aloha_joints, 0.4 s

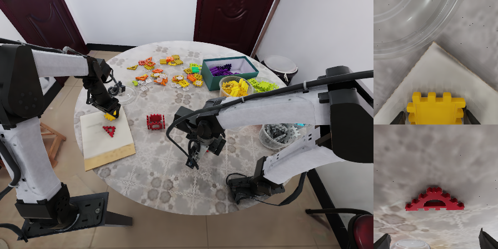R joints 54 88 48 -51 21 -86, 185 -158 49, 28 -21 -94, 63 77 1, 91. L joints -11 122 87 -55 1 25, 394 237 22, 3 -2 -100, -57 -82 0, 57. Camera -79 -1 563, 56 -15 -81, -15 -99 8
[-0.185, 2.123, 1.524, -0.952, 0.017, 0.432, 0.62, 0.948, 1.535, 0.834, -0.888, 0.366, -1.497, 0.99]

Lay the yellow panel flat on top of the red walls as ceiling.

[-0.185, 2.123, 1.524, -0.952, 0.017, 0.432, 0.50, 0.948, 1.535, 0.834, -0.888, 0.366, -1.497, 1.00]
